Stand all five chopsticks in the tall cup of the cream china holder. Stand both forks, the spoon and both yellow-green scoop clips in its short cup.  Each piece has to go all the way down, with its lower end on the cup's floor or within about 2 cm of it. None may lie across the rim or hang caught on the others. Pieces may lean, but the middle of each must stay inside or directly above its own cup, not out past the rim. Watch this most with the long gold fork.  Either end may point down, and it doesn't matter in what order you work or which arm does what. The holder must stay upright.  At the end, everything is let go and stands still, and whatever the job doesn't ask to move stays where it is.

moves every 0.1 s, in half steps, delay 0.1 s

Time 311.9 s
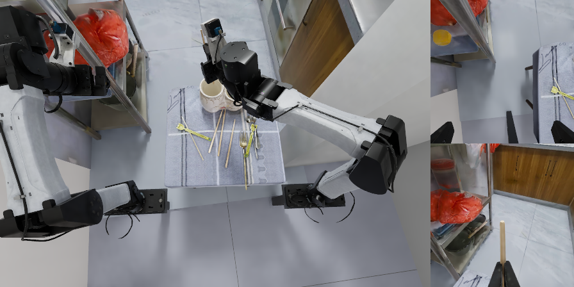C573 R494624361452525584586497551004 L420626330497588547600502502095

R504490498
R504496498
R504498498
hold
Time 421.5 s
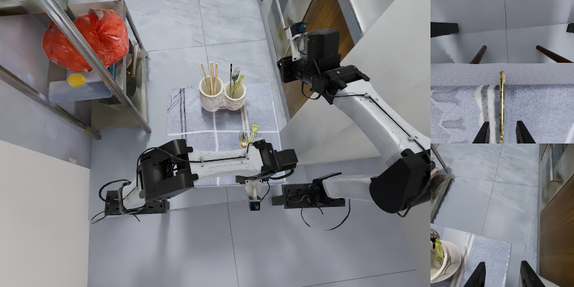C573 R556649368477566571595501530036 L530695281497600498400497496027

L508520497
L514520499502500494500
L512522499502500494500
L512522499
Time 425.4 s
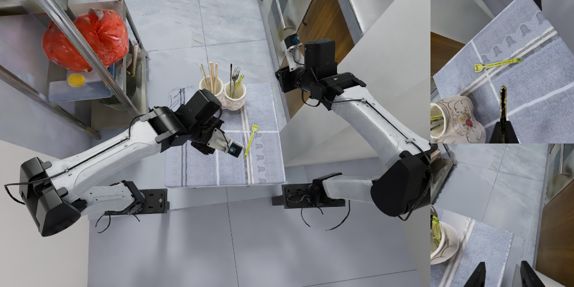C573 R555657361473571565590494544036 L508658308561578516467543416005

R451518413506424468500 L482390595498438430496
R454524409504420464500 L478386597500438430496
R458528405502418462500 L474382599500438430496
R462532401500418462500 L470378602502438430496
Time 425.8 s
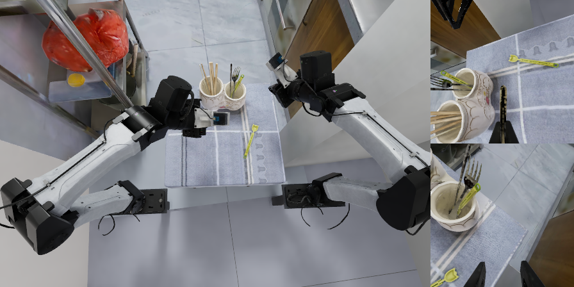C573 R548660349462574555567480572036 L500649322570562536510541409005

R464530402498418462500 L472378596504442434496
R466530402496418462500 L472380588506448438496
R468530402496418462500 L479386575509456444496
R472526404496418462500 L480390565511462453496
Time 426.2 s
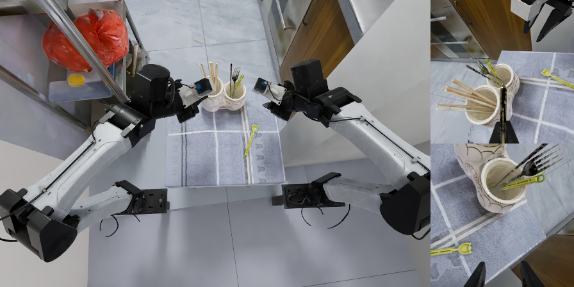C573 R543665337458582539531472591036 L494641334569549553544530415005

R474522410498418462500 L487400551514470461496
R475520414498420462500 L489406541516476469496
R477522420498420462500 L496412534520482475496
R481526423497422460500 L498416528521488481496
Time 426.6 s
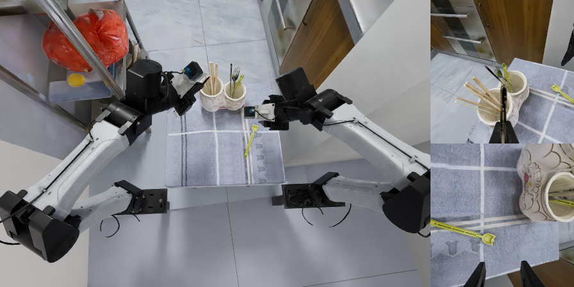C573 R537669325461589523488471595036 L491638338568545559555521420005

R489530427499422460500 L500418524525490484496
R492532429499422460500 L500420524525492486496
R496536434499422460500 L503420522525492486496
R496536440499422458500 L503420522525494486496
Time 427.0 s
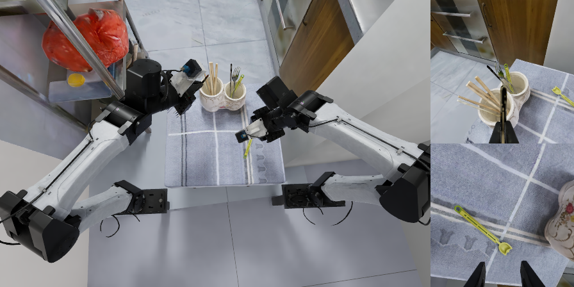C573 R533674315471595509449477583036 L491637339567544560557521421005

R499544446499422458500 L503426518525494488496
R503550450501424458500 L503442512521496489496
R510554461500428462500 L502464506512498493496
R512556469500434464500 L502482504506500496496
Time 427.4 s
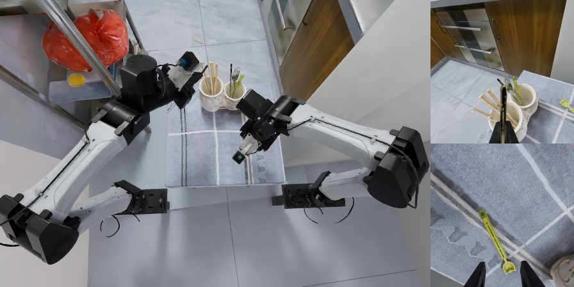C573 R531683307487599501419489557036 L491629341567534566561525425005

R515554481500446470500 L504496502
R515552487500456474500
R515542491499470482500 L502506498
R517538489499482488500 L502506498
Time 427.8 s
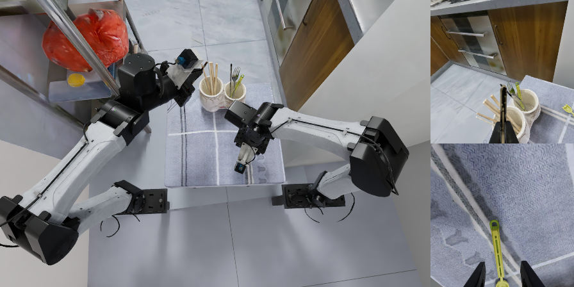C573 R530691307497600500408497539036 L491627342568532566561526425005

R519526485499488490500 L500506500
R519516485497492490500 L500506500
R515508485497492490500 L500506500
R517506485495494490500 L502506498
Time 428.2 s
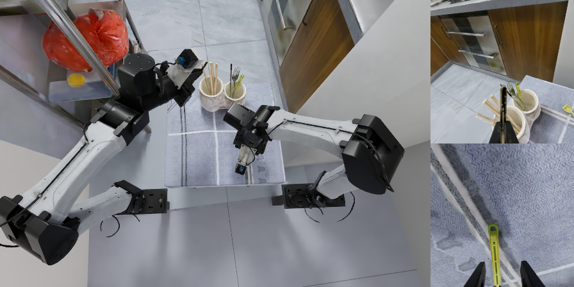C573 R530694307497600501407497536036 L491627342568532566561526425005

R517506483495494490500 L502506498
R517506483495494490500 L502506498
R517504485495496490500 L500506500
R517504487497498492500 L500506500
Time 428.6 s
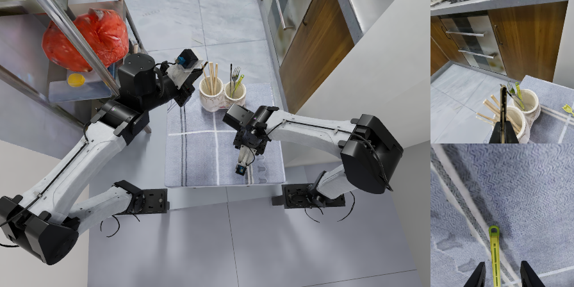C573 R531694306499600500406499534036 L491627342568533566561526425005

R513502491496498494500 L500504500
R508500495
R504500496
hold
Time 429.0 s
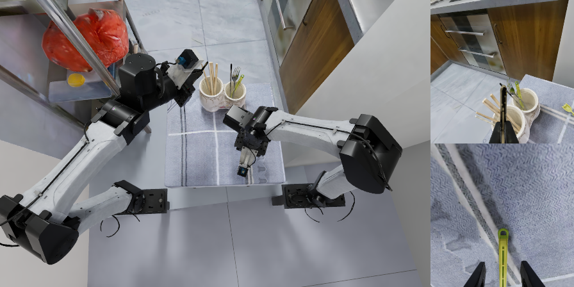C573 R532694305502600499406502533036 L491628342567533566561525425005

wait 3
R496512496502502502500
R494522494
R493524492
R490522499504504504500
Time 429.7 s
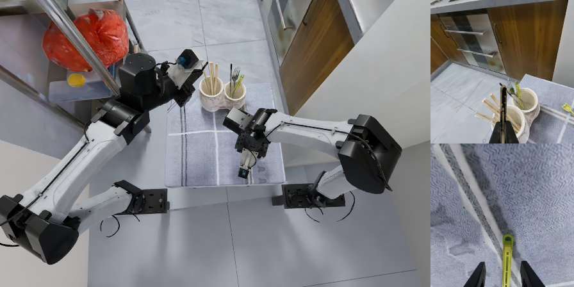C573 R533697303503600498405503532036 L491628342567533566561525425005

R488520505504506506500
R490520507504506506500
R490520507504506504500
R492518507504506504500
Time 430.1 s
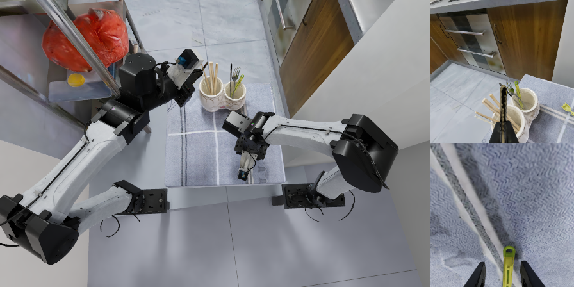C573 R533700303502600499405503532036 L492628342568533566561525425005

R492516507504506504500
R492514505504506504500
R492510505502506504500
R494510504502506502500
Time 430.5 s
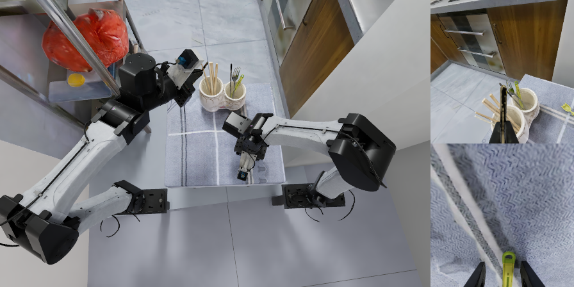C573 R533701303502600499406502533036 L492628342568533566561525425005

R496510504
R496510504
R496510504
R496510504
R494510504
R494510504
R494512504502504502464
R496516504502504502464
R502512502500504500484
R504510500500504500492
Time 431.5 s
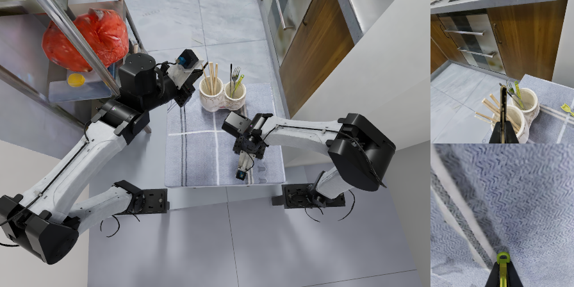C573 R531701304500600500406500533008 L492628342568533566561525425005

R504508498500504500492
R504506500500504500492
R504492498
R504480498
R506452498498506502492
R506424498498510506492
R498394508495524522492
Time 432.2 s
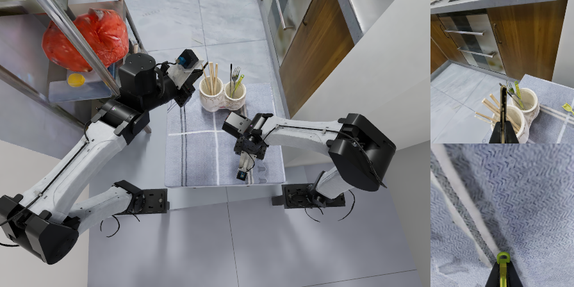C573 R533699303503600498406503533008 L492628342568533566561525425005

R489378515494536536492
R493374524487550545492
R494374526481556551492
R490378531479560555492
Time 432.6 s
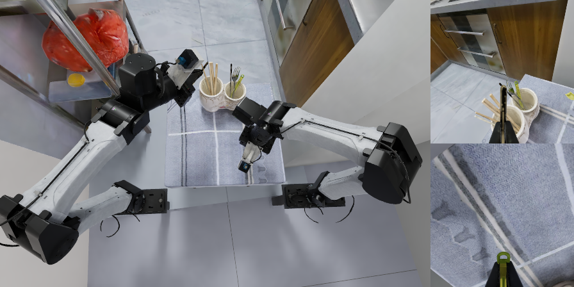C573 R533682307485599497415488552008 L492628342568533566561525425005

R486380535478560559492
R481384541478560561492
R479384547478560563492
R477384553480560565492
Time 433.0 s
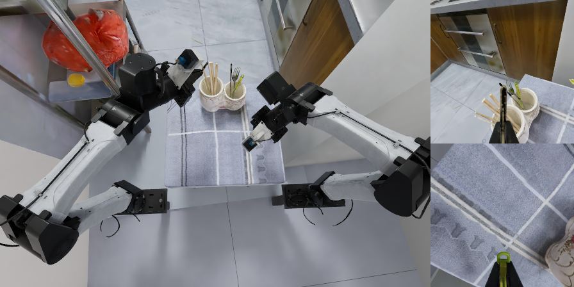C573 R534669314461592497441478578008 L492628342568533566561525425005

R472382558484558567492
R470384566486558569492
R467382574490560569492
R467382582492560570492
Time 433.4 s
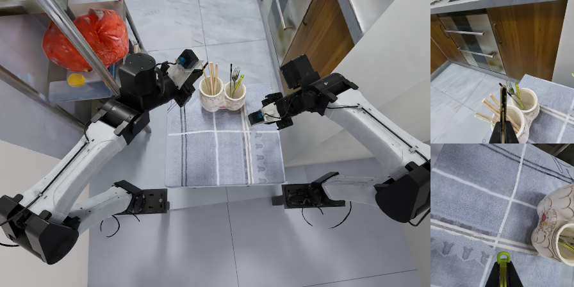C573 R533658323439579504475476594008 L492628342568533566561525425005

R467382586492560570492
R466388588492562572492
R468396590492562570492
R468402592492562570492
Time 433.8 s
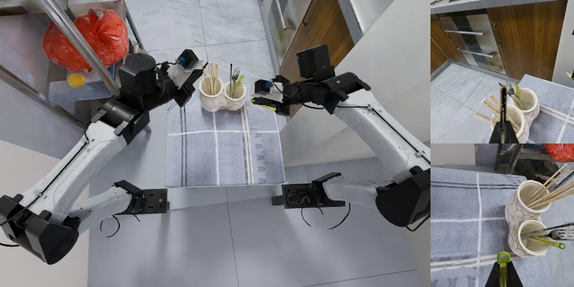C573 R530649334425563521512482598008 L492628342568533566561525425005

R470398600496562570492
R467400606498564570492
R467404610500568570492
R465418608500564566492
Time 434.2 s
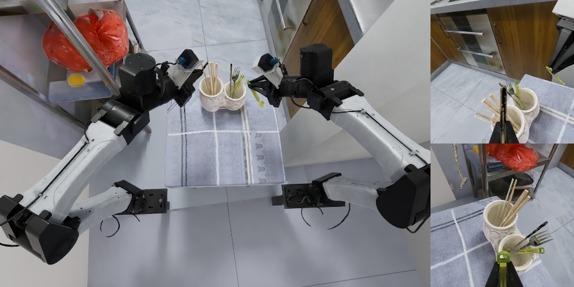C573 R526644347421546541545498589008 L492628342568533566561525425005

R464428602500560562492
R468434590505552554492
R473434578509546549492
R482434561511536541492
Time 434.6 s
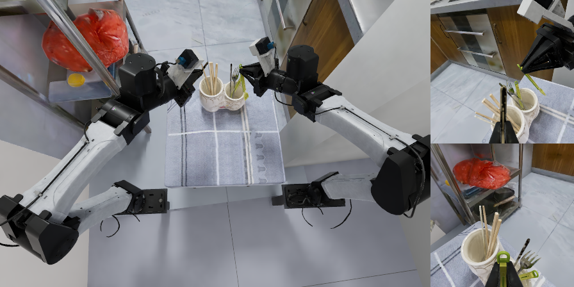C573 R520644359426535557565515575008 L492628342568533566561525425005

R489436547514528535492
R496438534514520527492
R499440524517512521492
R501442516517508517492
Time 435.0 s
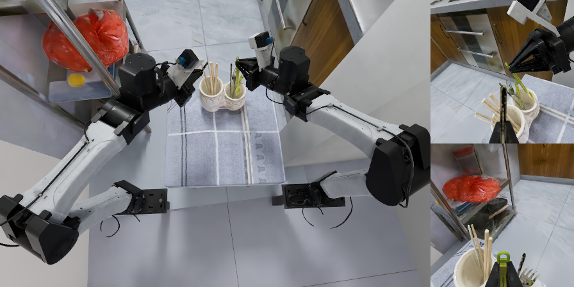C573 R518643363430530564571521568008 L492628342568533566561525425005

R499446512517504515492
R499450510515504513492
R499452510515504511492
R500456508513502511492
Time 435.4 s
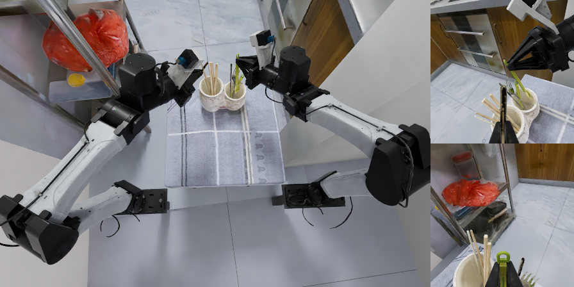C573 R518641364430527566571521567008 L492628342568533566561525425005

R500462506511502509492
R498468502510500507492
R500476502508500504492
R500484500
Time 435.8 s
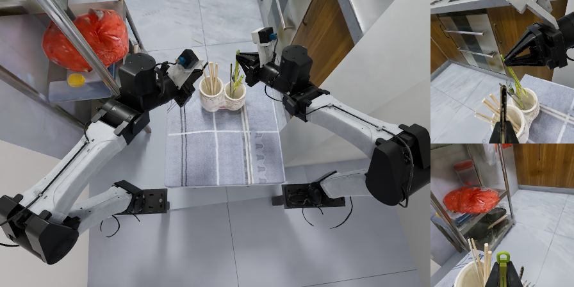C573 R518638365430522568571521567008 L492628342568533566561525425005

R500488498
R500492498
R502494498
R502496498
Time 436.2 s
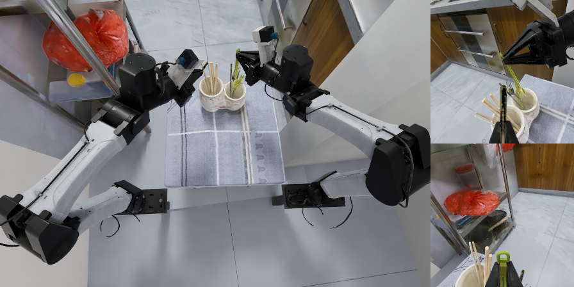C573 R518637365430521568571520567008 L492628342568533566561525425005

hold
hold
hold
hold
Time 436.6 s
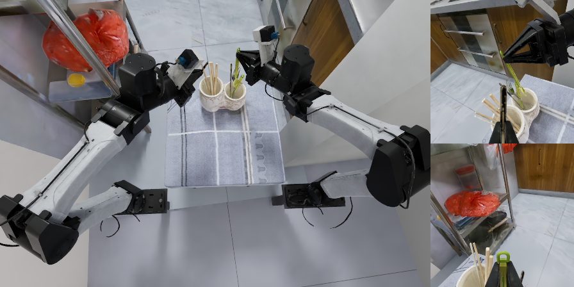C573 R518636365430520568571520568008 L492628342568533566561525425005

R500522498498500498492
R498540498
R498570496496500496492
R496592494
R496608496
R494612496
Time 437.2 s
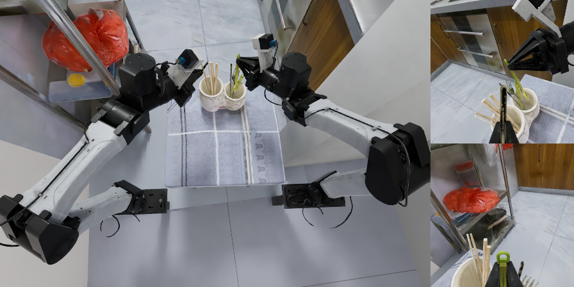C573 R519647363430522567571521567008 L492628342568533566561525425005

R496604498
R494592498
R494574498506500502492
R496558498506500502492
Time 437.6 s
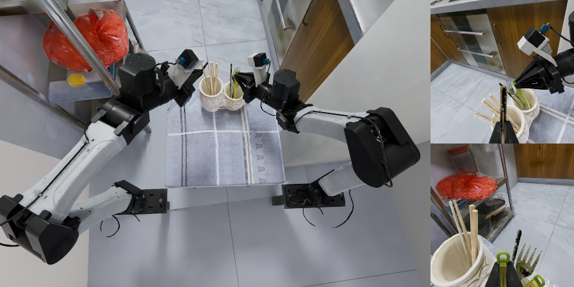C573 R519663362430525567571521567008 L492628342568533566561525425005

R496538500506500502492
R496530500506500502492
R498526500
R498526496
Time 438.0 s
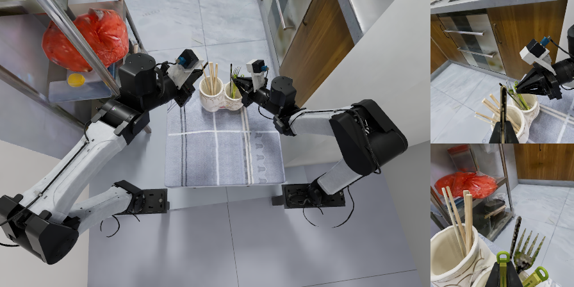C573 R518666362430522568571520567008 L492628342568533566561525425005

R498524496498500498516
R498522496498500498516
R505518490496500498514 L509486509500496496496
R511514485 L521470515499490492496
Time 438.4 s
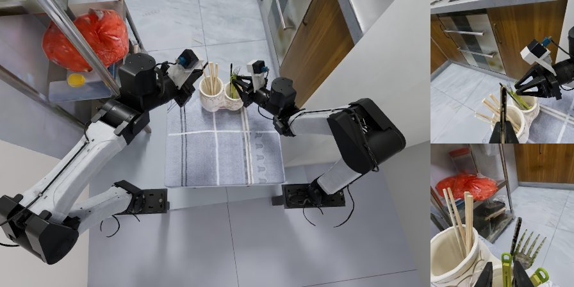C573 R518666362429520568571520568023 L492628342568533566561525425005

R525500478493504492500 L532436530497482486496
R540476474491510487500 L540410539497476482496
R565456484483520479500 L549384555494468476496
R586458495476528468500 L556378564490460473496
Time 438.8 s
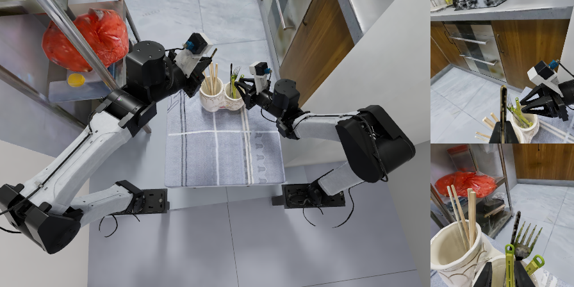C573 R522660359432522569573520565023 L500613347567527570567521428005

R611480515463536456500 L571436581484450467496
R632492534453542449500 L580496591478442463496
R634506536449540447500 L565576588476446468496
R629520526447538449500 L547606581482450471496
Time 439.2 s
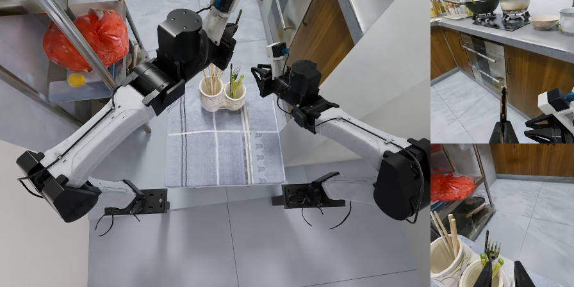C573 R538648366451539578587513548023 L517607358556523579581505441005

R608530509451530455500 L520588561492460475496
R592532500456524459500 L509564549501468478496
R568538494464516468500 L504536538505478484496
R555536491470512474500 L504524528505486488496
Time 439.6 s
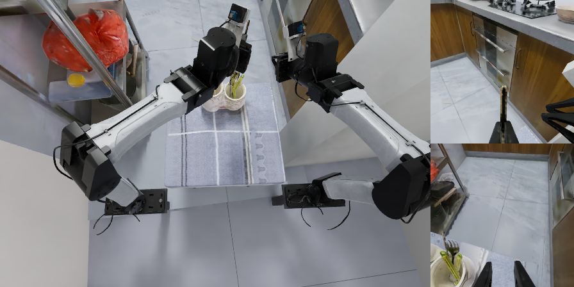C573 R552646369470557576594505533023 L521621366545523586589497454005

R535532490477506483500 L503516516502492492496
R524522494485504487500 L500512508502494494496
R516516497491502491500 L496514504500494498496
R512512499492502494500 L496516504
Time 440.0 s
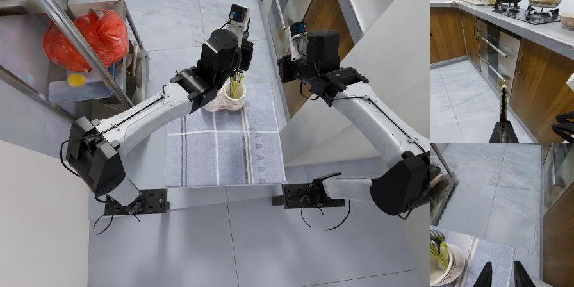C573 R555648368475564573595502531023 L522620368545519587589495455005

R510508501494502496500 L496522504
R510508503494502496500 L496522502
R508506502 L496522502
R506502502 L498518500
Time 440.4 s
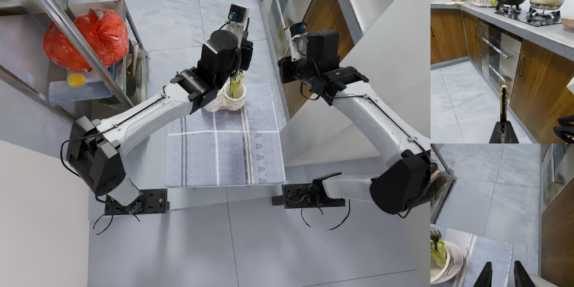C573 R556649368477566571595501530023 L522622368543520588590494457005

L500508500
hold
hold
hold
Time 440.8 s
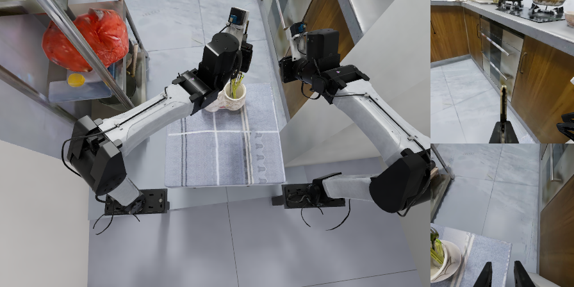C573 R556650368477567571595501530023 L521623368543521588590495458005

hold
L498518500
L498536498
L498568496
L498584494
L500588494
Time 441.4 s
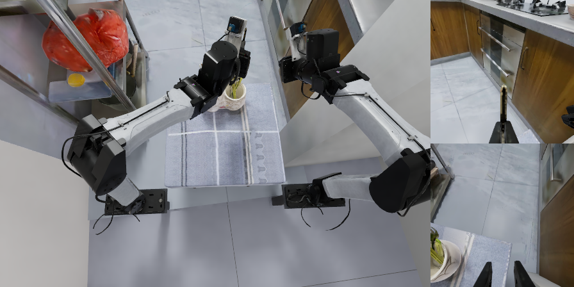C573 R556650368477567571595501530023 L521633367542523588590495458005

L502586494
L504578496506500492496
L504572496508500493496
L504554498509500491496
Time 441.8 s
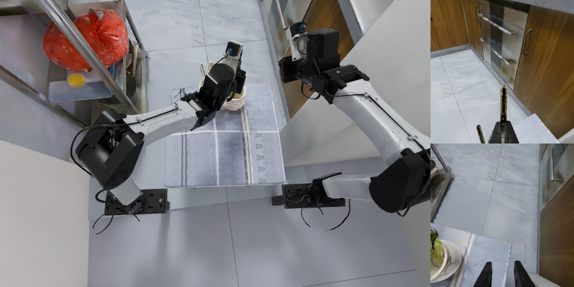C573 R556650368477567571595501530023 L520652365542525587590496458005

L502538498508500493496
L500524500506500494496
L500518500
L500514500
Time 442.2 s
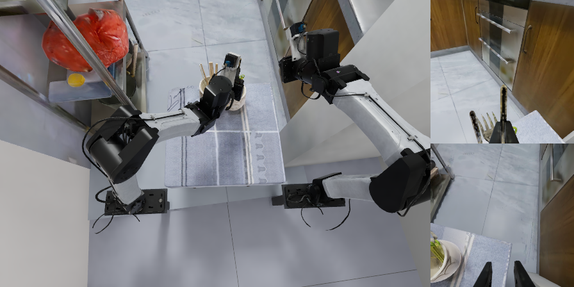C573 R556650368477567571595501530023 L521656365543520588590494457005

L500518500
L500516500498500504515
L498516500496500504515
L497510492496500504512
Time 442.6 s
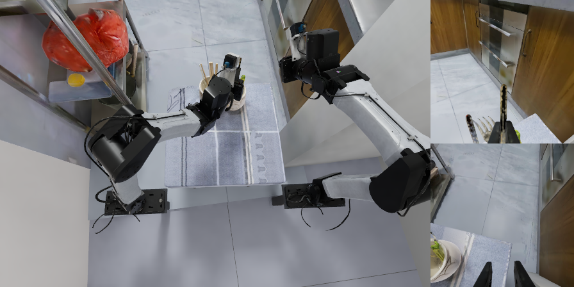C573 R556650368477567571595501530023 L521656365543518588590493457018

L493504486
L482490467494502506500
L473472454494502508500
L452452435489506511500
